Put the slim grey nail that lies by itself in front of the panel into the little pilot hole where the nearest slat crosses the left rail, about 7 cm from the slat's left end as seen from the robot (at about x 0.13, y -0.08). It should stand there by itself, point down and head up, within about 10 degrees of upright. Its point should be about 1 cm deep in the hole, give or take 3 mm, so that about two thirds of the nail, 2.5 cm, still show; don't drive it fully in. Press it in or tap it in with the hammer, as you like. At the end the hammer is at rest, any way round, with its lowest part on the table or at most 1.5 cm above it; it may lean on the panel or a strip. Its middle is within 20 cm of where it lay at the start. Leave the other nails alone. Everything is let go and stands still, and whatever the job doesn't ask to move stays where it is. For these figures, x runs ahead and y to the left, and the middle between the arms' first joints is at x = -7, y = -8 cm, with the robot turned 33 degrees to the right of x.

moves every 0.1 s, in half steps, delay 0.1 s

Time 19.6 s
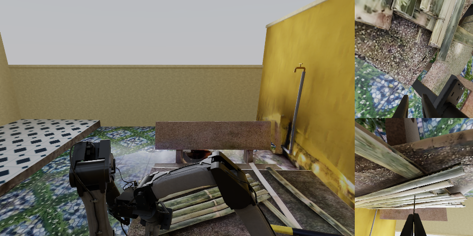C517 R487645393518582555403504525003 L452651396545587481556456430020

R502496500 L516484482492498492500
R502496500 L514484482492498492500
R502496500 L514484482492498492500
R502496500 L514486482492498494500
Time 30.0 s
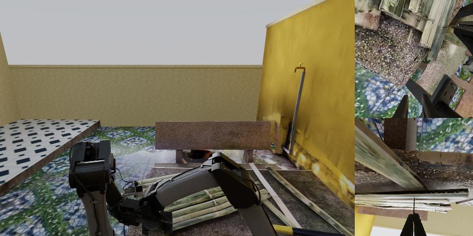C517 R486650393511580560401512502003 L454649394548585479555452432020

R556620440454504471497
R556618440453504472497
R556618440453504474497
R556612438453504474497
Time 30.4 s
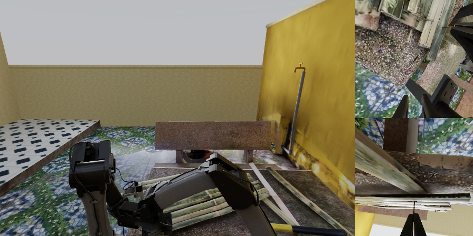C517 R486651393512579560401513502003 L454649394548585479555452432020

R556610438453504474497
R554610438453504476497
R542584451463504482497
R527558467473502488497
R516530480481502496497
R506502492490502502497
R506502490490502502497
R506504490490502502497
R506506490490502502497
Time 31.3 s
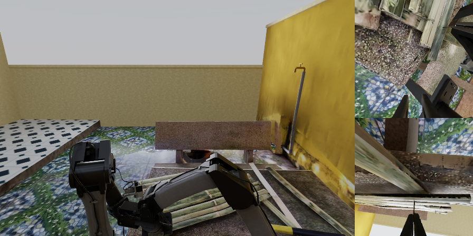C517 R486651393512579560401514502003 L454649394548585479555452432020

R504506491490502502497
R504506491490502502497
R504506491490502502497
R504506491490502502497
R504506491490502502497
R504506491490502502497
R504506491490502502497
R504506491490502502497
R504506491492500502497
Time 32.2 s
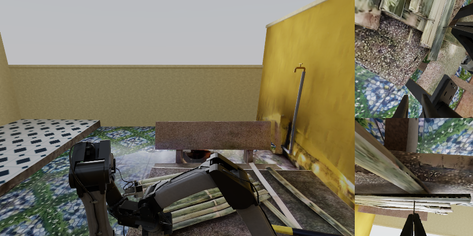C517 R487651393512580559401513502003 L454649394548585479555452432020

R504506491494500499497
R504506491
R504506491
R503500495498500500497
R502492500500500500497
R502492500500500500527
R502492500500500500527
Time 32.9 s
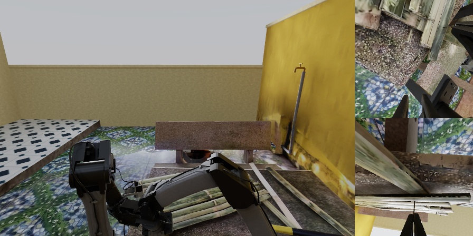C517 R487651393512581558401513503007 L454649394548585479555452432020

R498490502502500502519
R500484510508500500500
R501484512510500500500
R501484512510500500500
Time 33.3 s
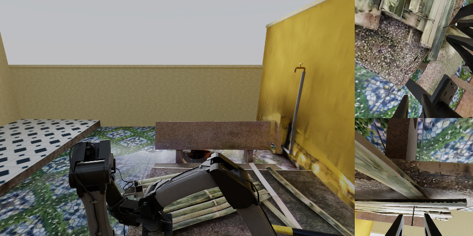C517 R487652392511583554401512502029 L454649394548585479555452432020

R499472513511500504515
R497460513512500506515
R497444513513500511508
R495428513514500515500
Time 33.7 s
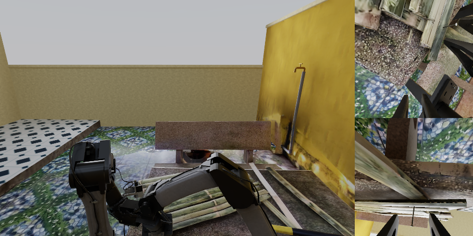C517 R487652391511583554401512502043 L454649394548585479555452432020

R493414514515500519500
R495414513515500521500
R497422513514500517500
R499430515514502515500
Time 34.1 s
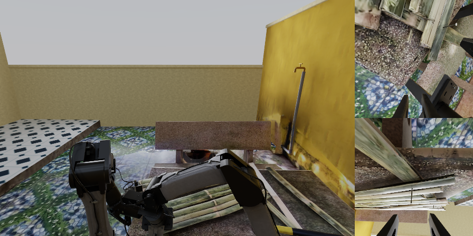C517 R486644392504583555400504502043 L454649394548585479555452432020

R499442515513502511500
R499448513513502511500
R499452515512502509500
R497454515512502509500
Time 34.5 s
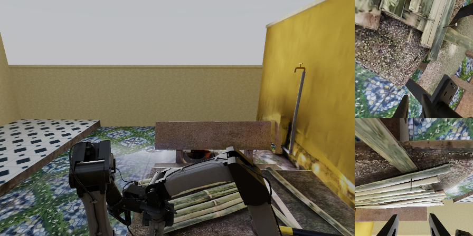C517 R486640392501583556400500502043 L454649394548585479555452432020

R497458515512500509500
R497460515512500509500
R497462515514502509500
R497464515514502507500
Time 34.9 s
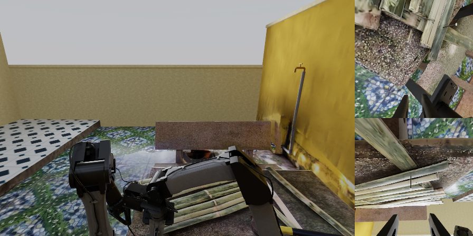C517 R486639391500583556400499502043 L454649394548585479555452432020

R497468515513502505500
R497468515513502505500
R497468515513502505500
R497468515513502505500
R497468515513502505500
R497468515513502505500
R497472515512502506500
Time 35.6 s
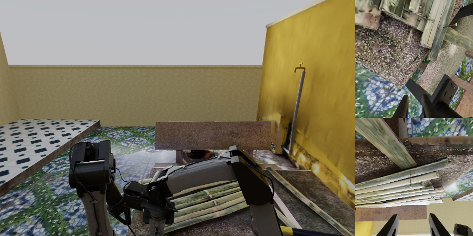C517 R486638392500582557400499502043 L454649394548585479555452432020

R496476511510500506500
R495486507505500505500
R495494505
R495498503
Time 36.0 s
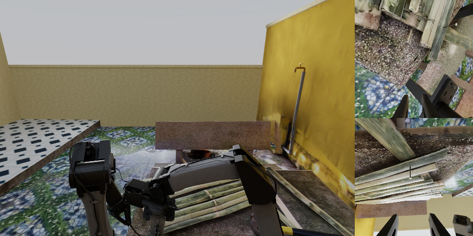C517 R486635393499580559400497503043 L454649394548585479555452432020

R495498503
R495498503
R495498503
R495498503
R495498503
R495498503
R495500503
R494500501
R494500501
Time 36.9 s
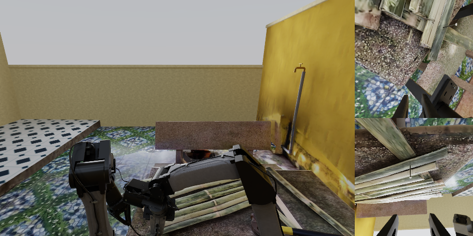C517 R486635393499580560400497503043 L454649394548585479555452432020

R496500501
R496500501
R494500501
R496500501
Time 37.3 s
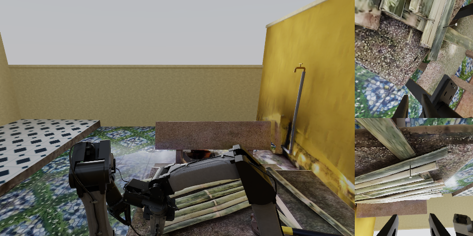C517 R486635393499580560400497503043 L454649394548585479555452432020

R496500501
R494500501
R496500501
R496500501
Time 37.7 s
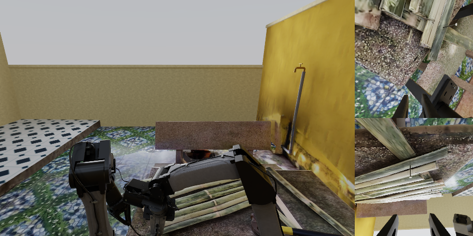C517 R486635393499580560400497503043 L454649394548585479555452432020

R494500501
R494500501
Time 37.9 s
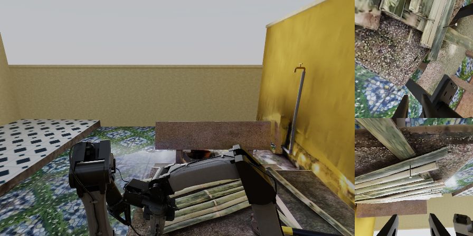C517 R486635393499580560400497503043 L454649394548585479555452432020

done
